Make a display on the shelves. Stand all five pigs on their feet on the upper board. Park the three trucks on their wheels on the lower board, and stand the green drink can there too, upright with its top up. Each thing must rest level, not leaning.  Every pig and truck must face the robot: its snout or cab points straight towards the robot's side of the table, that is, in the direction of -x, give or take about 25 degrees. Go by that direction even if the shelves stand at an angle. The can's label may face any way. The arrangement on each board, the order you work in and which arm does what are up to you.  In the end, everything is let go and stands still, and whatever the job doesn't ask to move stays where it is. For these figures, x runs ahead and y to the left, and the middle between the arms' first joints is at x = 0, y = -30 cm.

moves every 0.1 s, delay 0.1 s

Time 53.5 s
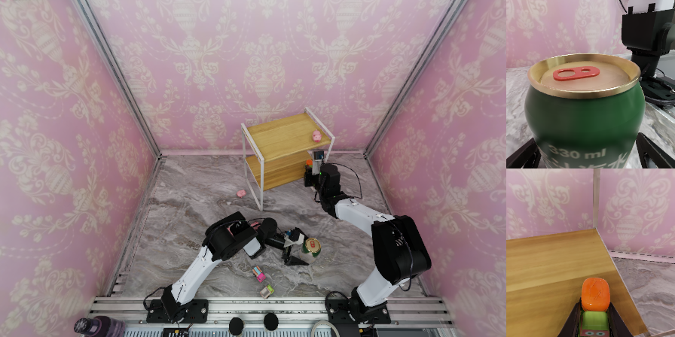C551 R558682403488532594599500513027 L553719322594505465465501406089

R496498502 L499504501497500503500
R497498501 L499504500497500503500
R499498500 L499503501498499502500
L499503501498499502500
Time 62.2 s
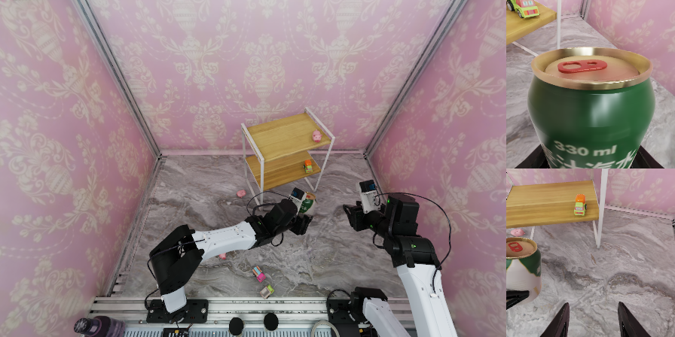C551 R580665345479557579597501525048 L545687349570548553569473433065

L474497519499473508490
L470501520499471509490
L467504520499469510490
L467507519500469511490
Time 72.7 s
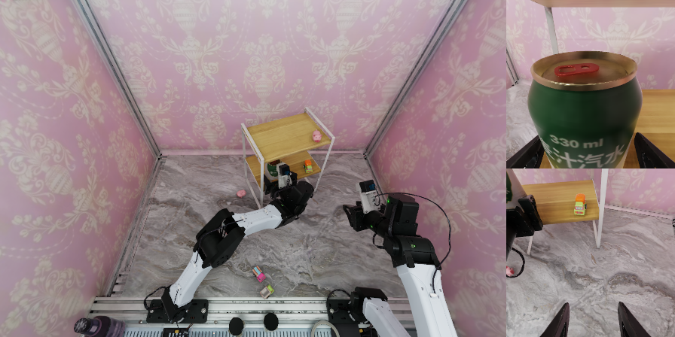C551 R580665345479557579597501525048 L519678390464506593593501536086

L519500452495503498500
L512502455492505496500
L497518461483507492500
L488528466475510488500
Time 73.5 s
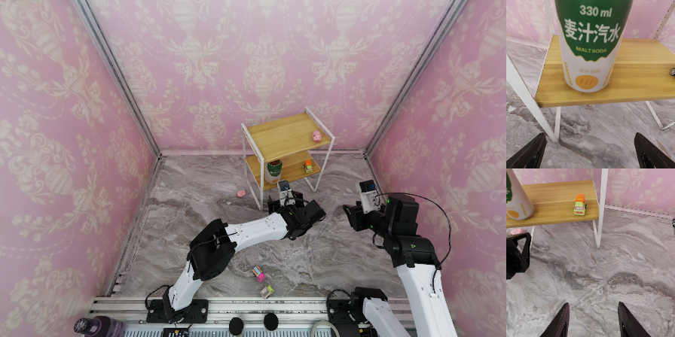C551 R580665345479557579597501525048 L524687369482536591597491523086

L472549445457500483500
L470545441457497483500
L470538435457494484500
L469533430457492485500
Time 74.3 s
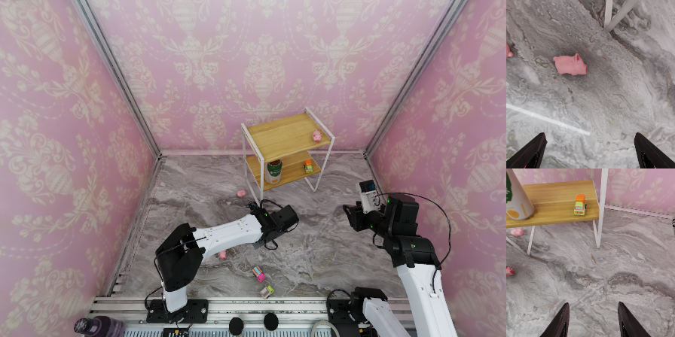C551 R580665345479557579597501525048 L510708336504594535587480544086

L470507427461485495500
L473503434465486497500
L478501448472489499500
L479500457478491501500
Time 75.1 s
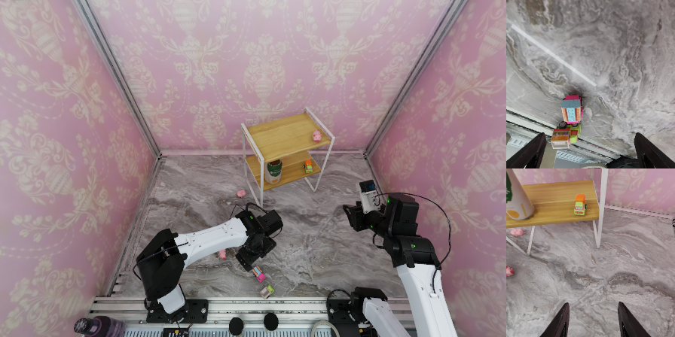C551 R580665345479557579597501525048 L503709313513599493576494565086

L485501486494499505500
L485501486494499505500
L485501487495499505500
L485501487495499505500
L485501487495499505500
L485501487495499505500
L485501487495499505500
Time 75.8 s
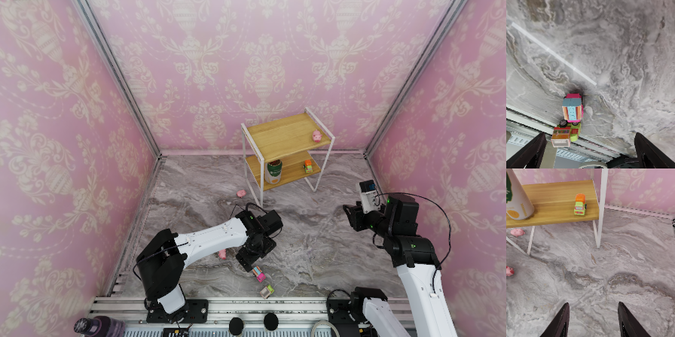C551 R580665345479557579597501525048 L503709313513599492575495565086

L486501488495499505500
L490500491496500503500
L495500495
L497500497
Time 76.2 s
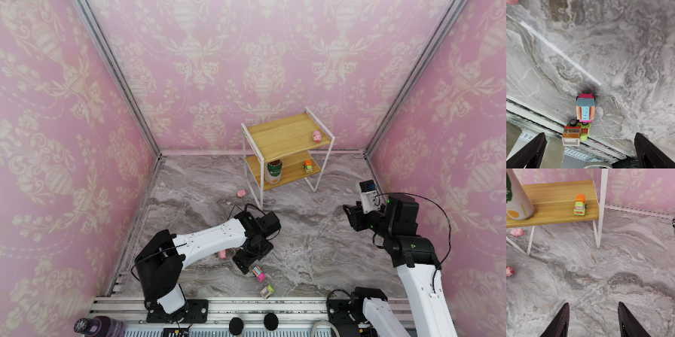C551 R580665345479557579597501525048 L500709310510599489575500566086

L498500498
L498500498
L498500499
L498500499
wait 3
L500511497499502500460
L502520495498503499460
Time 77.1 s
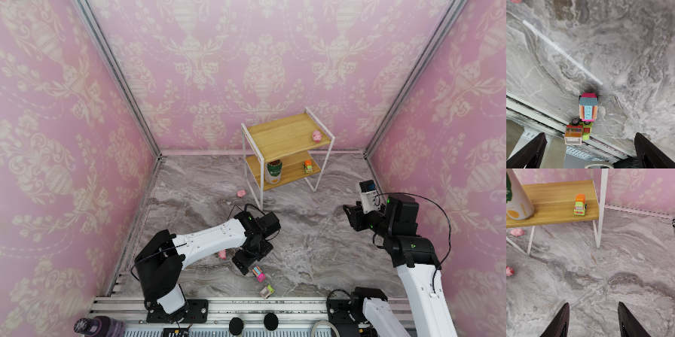C551 R580665345479557579597501525048 L500710310509599488575501566077

L504521495499503498475
L508521498500503497495
L511520500501503497500
L511520500501503497500
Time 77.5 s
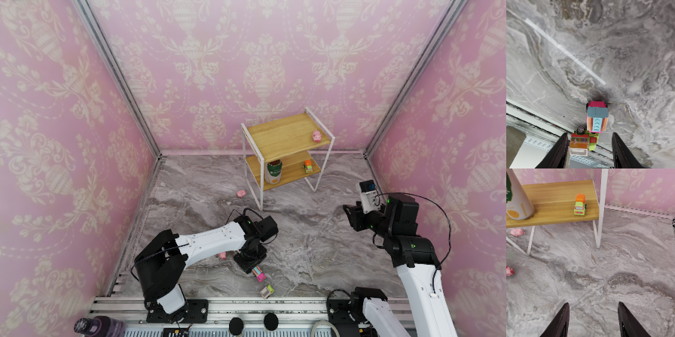C551 R580665345479557579597501525048 L498714308509599486575503566043

L510520499500503498500
L509518499500503498500
L509515499500503499500
L509514498
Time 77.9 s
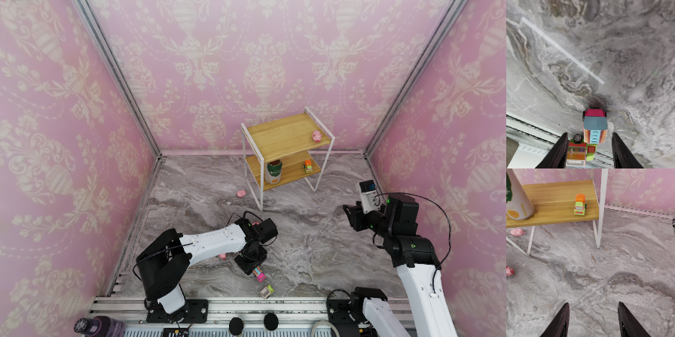C551 R580665345479557579597501525048 L499718308510598486575502566043

L508515498
L507517497
L506515497
L506512498
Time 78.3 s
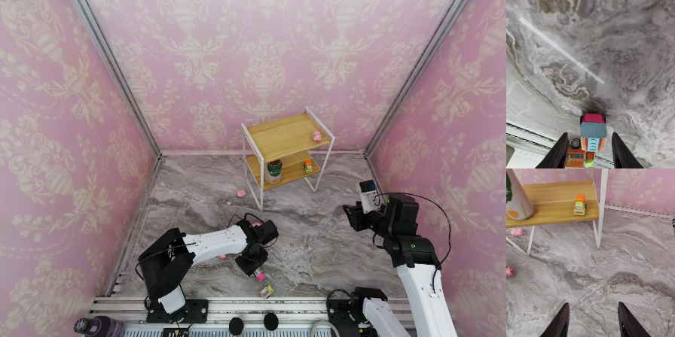C551 R580665345479557579597501525048 L499721307511598486576501565043

L506509499
L505508499
L505508498
L504508498
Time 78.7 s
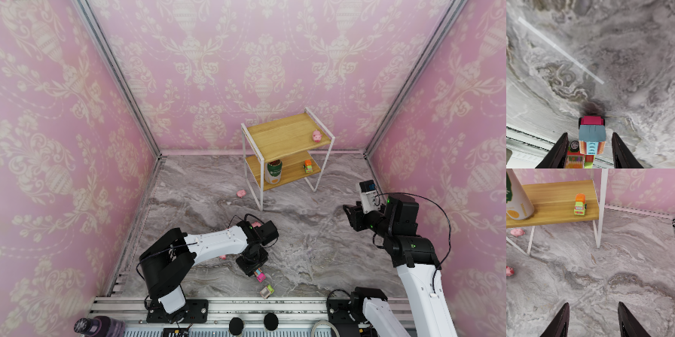C551 R580665345479557579597501525048 L500721308511598486576500565043

L504508498
L504508498
L504508498
L504508498
L504507498
L503504499
hold
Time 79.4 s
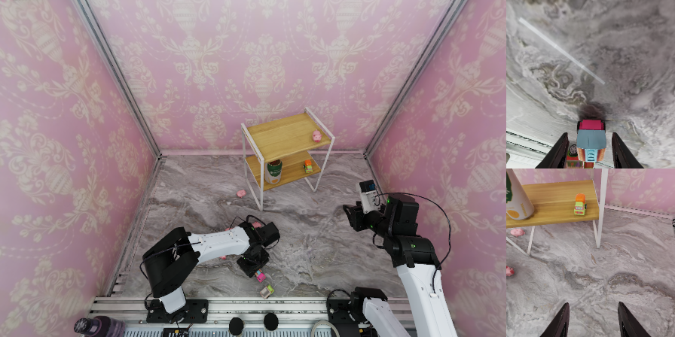C551 R580665345479557579597501525048 L501723307510598486577501564043

hold
hold
hold
L500500500500500500460
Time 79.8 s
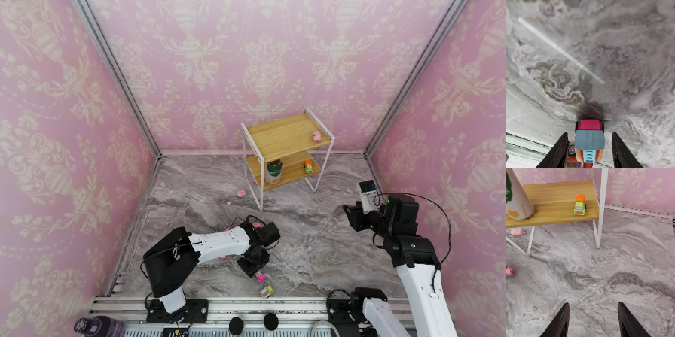C551 R580665345479557579597501525048 L501723307511598486577501564043

L500500500500500500460
L500500500500500500477
L500500500500500500477
L500500500500500500477
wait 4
R491499502502496498500 L499489501
R481498504503491495500 L498478502
R465496505507485491500 L498459506
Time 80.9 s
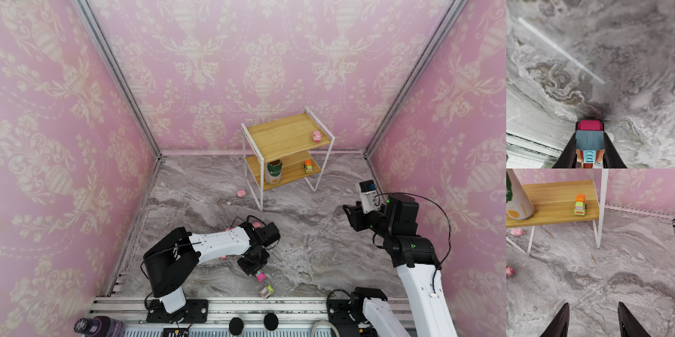C551 R579665345478557579596501526048 L501723307510598486577502564024

R454494507510480487500 L498442510
R448493507513478486500 L503434522503497492490
R447491508516479486500 L503435532504494488490
R446493507517481487500 L504443541505492486490
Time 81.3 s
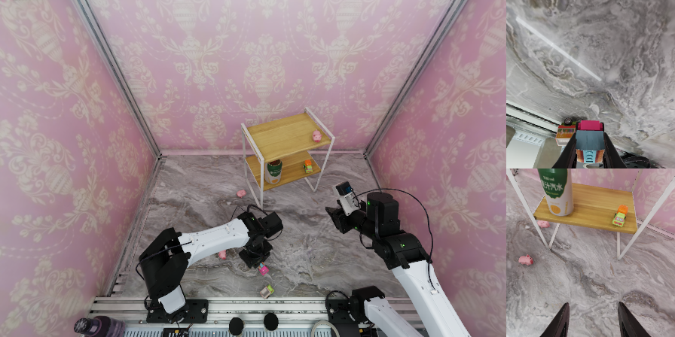C551 R562665345463555575586490550048 L504709312515598488576497565024

R444493505518482489500 L507447546506492484490
R444494503519483491500 L507448549508492482490
R445493501519484493500 L507448551510492481490
R446494497519486495500 L504448551511493481490
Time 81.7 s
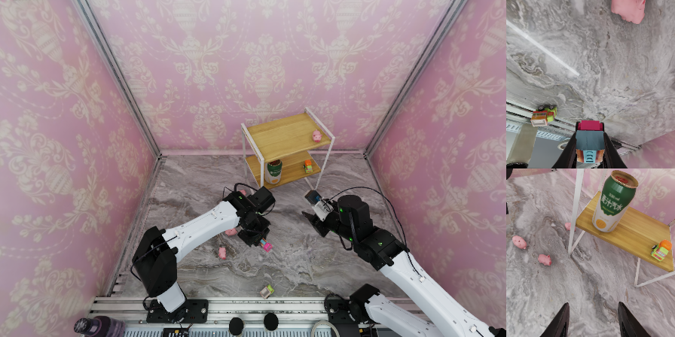C551 R541667344451552570568474568048 L506695327530595496567482572024

R446494494519487497500 L504446551513494480490
R454494492517489499500 L502449546513495482490
R462492492515492501500 L501453540513496484490
R473489496513495502500 L501461530511497487490
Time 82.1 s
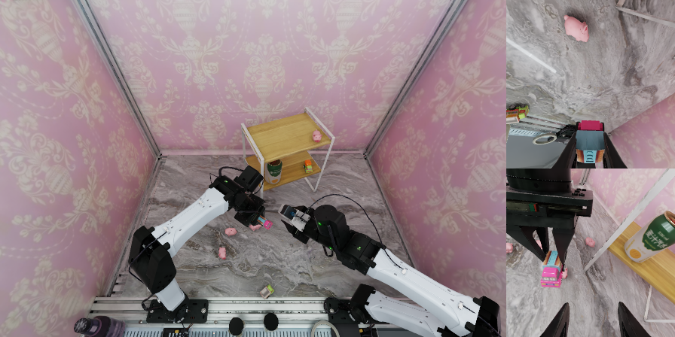C551 R524669339440547565552461576048 L506683341544590507556467576024

R480489497511497502500 L501466523510498489490
R489490501508500502500 L502473516508500492490
R495492502506501502500 L502477512508500494490
R498494503504501502500 L503479510507500494490
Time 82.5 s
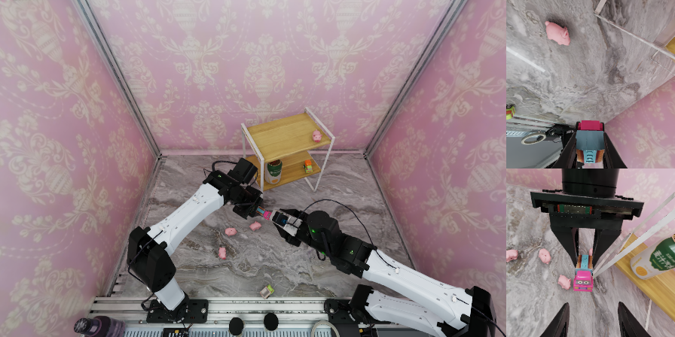C551 R518668338437541565548455575048 L506679346549586511552460576024

R499495503503501501500 L502482508506500495490
R499496502503501501500 L502482508506500495490
R498495502503501502500 L501482508506500495490
R499495502502501502500 L501482508506500495490
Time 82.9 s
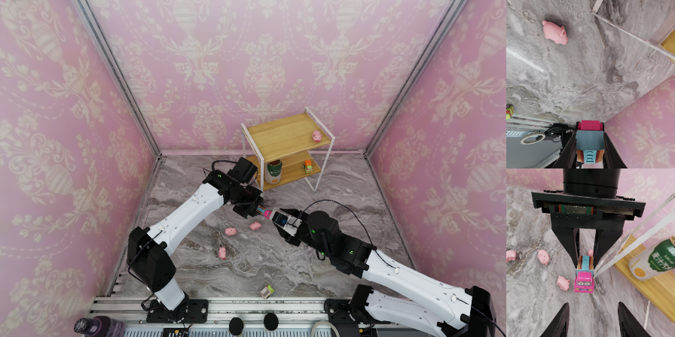C551 R518668338437541566548454575048 L506678347550586511552460575024

R499496502 L501482508506500495490
R499496502 L501482508506500496490
R498496502 L501482509506500496490
R498496502 L501483508506500496490
R498496502 L501486506505500496490
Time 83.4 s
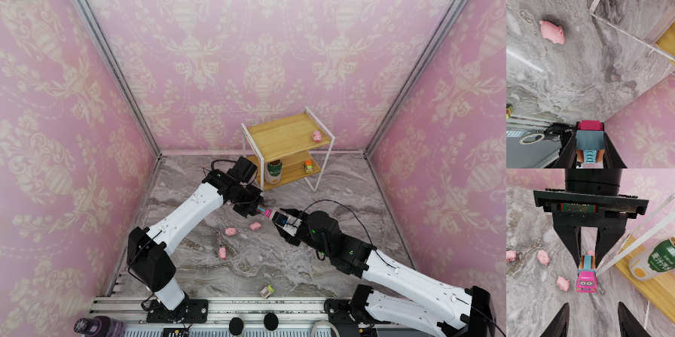C551 R518668338437540566548454575048 L506677347551585512552459575024

R498496502 L500487506505500497490
R498496501 L500487505505500497490
R499496502 L500487505504500497490
R500497501 L500487505504499497490
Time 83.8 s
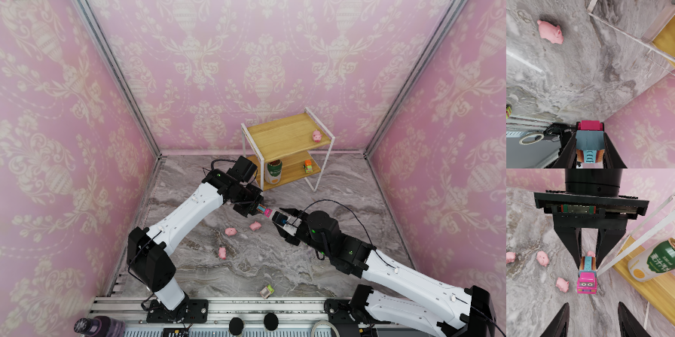C551 R517667338436540566549454574048 L506677347551585513552458574024

R500498501 L500487505504499497490
L500487505504499497490
L500487505504499497490
L500488505504499497490
L500488505504499497490
L500489504504500497490
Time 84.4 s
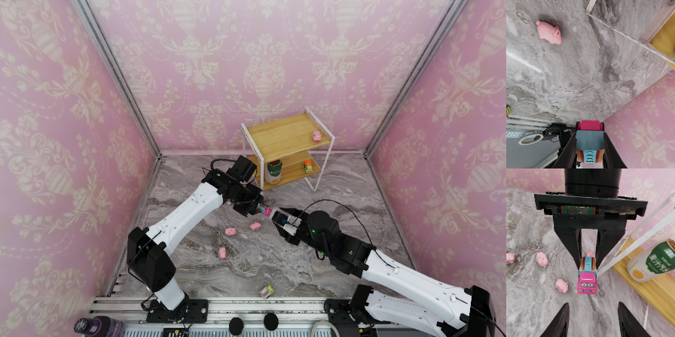C551 R517667338436539567549454574048 L506676348551585513551457574024

L500490502503500498490
L500491502503500498490
L500491502503500498490
L500492502503500498490
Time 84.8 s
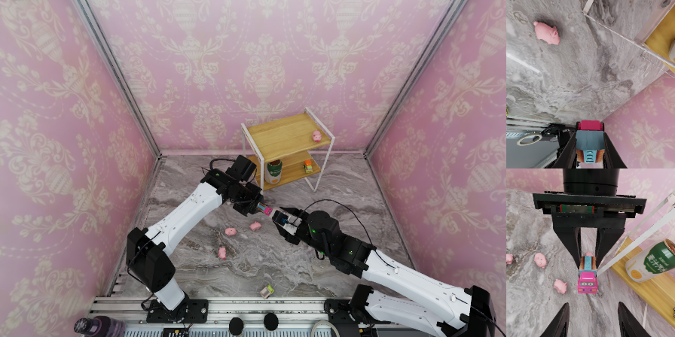C551 R518667339437538567550454573048 L506676348552584514551456574024

L500492501
L500492501
L500493501
L500494501
L500494501
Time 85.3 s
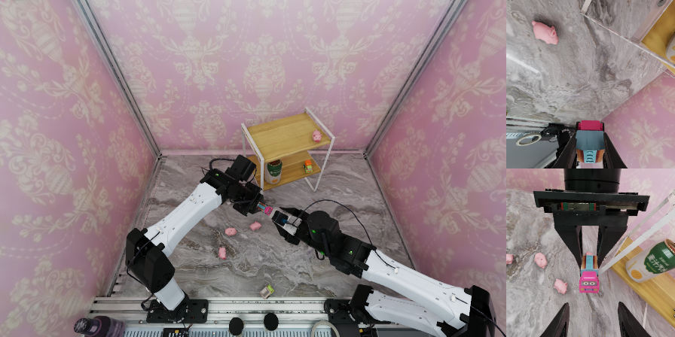C551 R518667338437538567550454573048 L506675348552584515551455574024

L500495501
R495506504 L500497500501500499490
R490512509499498501500 L500501500500500500490
R485515514
R484512516
R487503514
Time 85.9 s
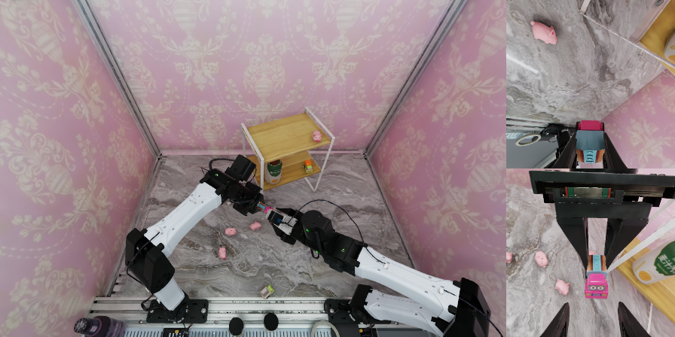C551 R514672341437541566549454575048 L506675349553584515551455574024

R488497512501499503500
R489494511502499503500
R490494511502499503500
R490492511502499503500
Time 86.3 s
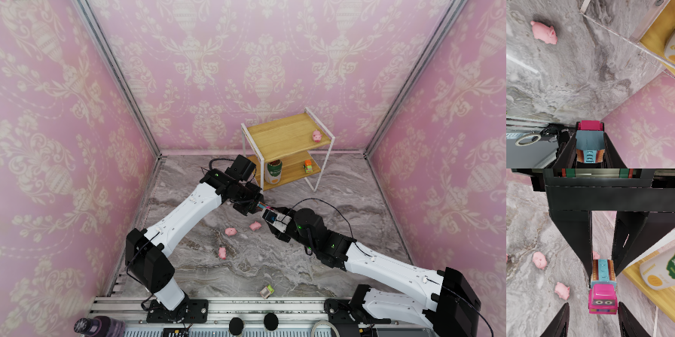C551 R511676344437542566548455575048 L506675349553584515551455574024

R491490510502499503500
R491490510502498503500
R490489510502498503500
R491489509502498503500
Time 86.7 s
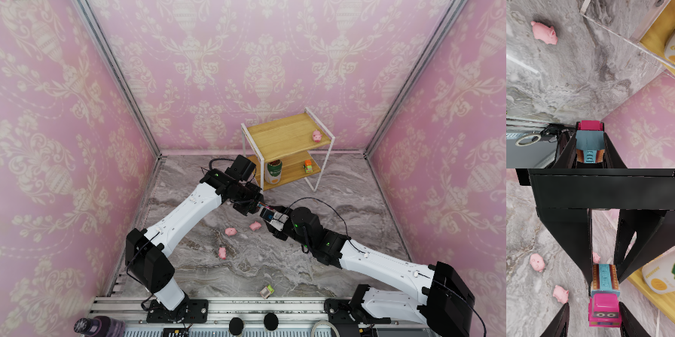C551 R510677346437541566549455575048 L506675349553584515551455574024

R493488507502498503500
R494487506502498503500
R495487505502498503500
R495487505502498503500
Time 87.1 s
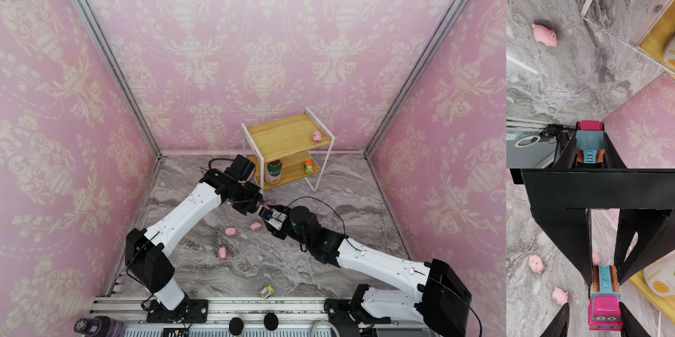C551 R509678347437541566549455575048 L506675349552584516550455574024

R495487504502498502500
R496487504502499502500
R496488504
R496488504
R496488504
R496488504
R496488504
R496488504
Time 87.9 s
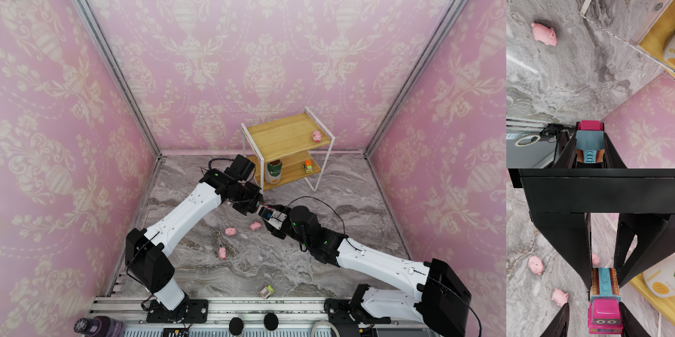C551 R509677347437541566549455575048 L506675349553584515550455574024

R497490503
R499494502
hold
hold
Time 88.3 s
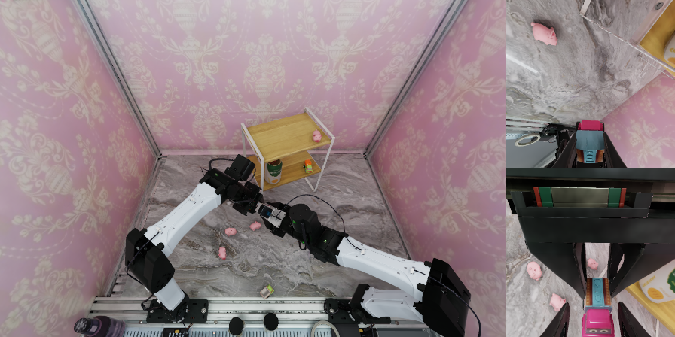C551 R508674348436539566549455574048 L506675349553584515550455574024

hold
R501500501500499500460
R500500501500499500460
R500500500500499500472
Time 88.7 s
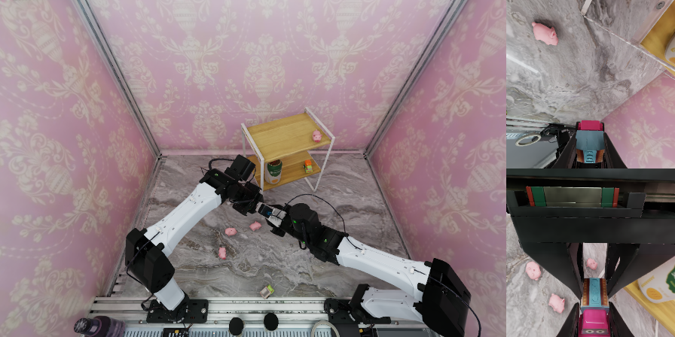C551 R508674348436538566549454574028 L506675349553584515550455574024

R499500499499499500475
R499500499499499500475
R499500499499499500475
hold
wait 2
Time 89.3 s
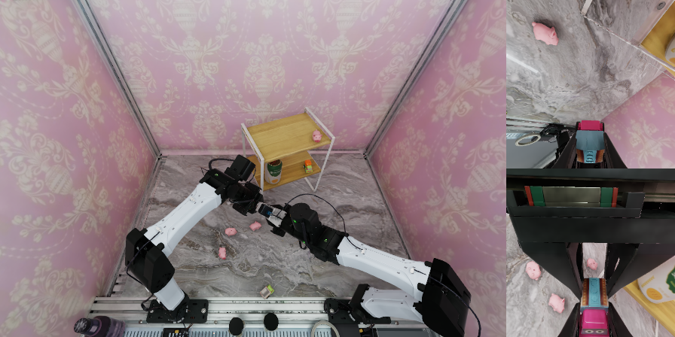C551 R508674348436539566549455574027 L506675349553584515550455574024

hold
L500499500500500500518
L500500500500500500518
L500500500500501500516
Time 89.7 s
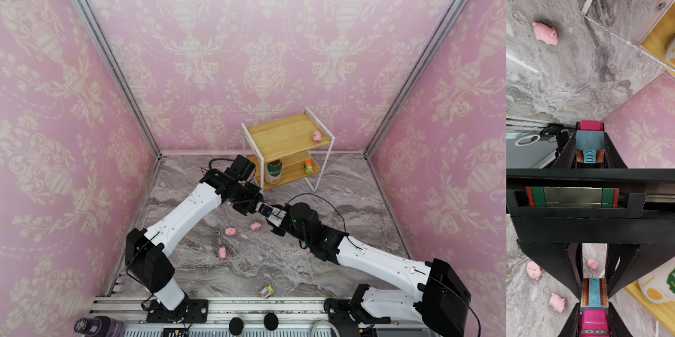C551 R508674348435539566549455575027 L506675349552584515550455574032

R501502500
R502503500
R502503500
R502503500
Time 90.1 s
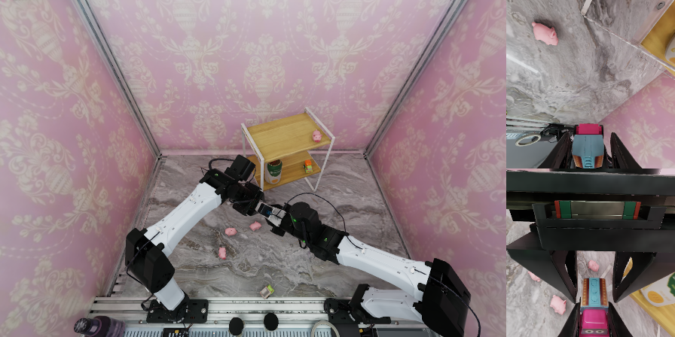C551 R507673348434538565548455575027 L506675349553584515550455574040

R502503500
R502503500
R502503500
R502503500 L494490498
R502503500 L487481497
R509499493 L481477496504505501500
R516494485 L476478495508510501500
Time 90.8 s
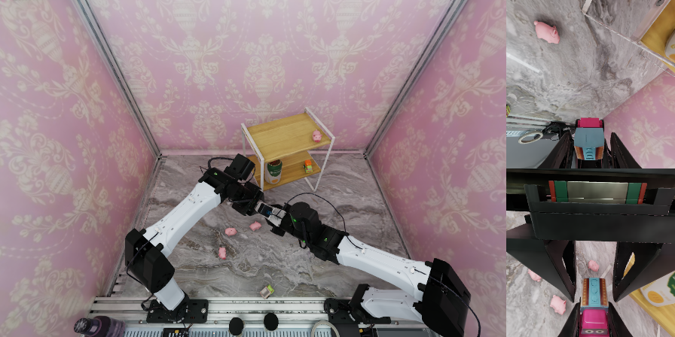C551 R507674348434539565548455575027 L505673348553584514552455573040

R526491493498508503490 L476494494514519503500
R532490504497515507490 L480507495518526504500
R533498527494524511490 L484521495521530505500
R534507543492530513490 L487527498523533505500
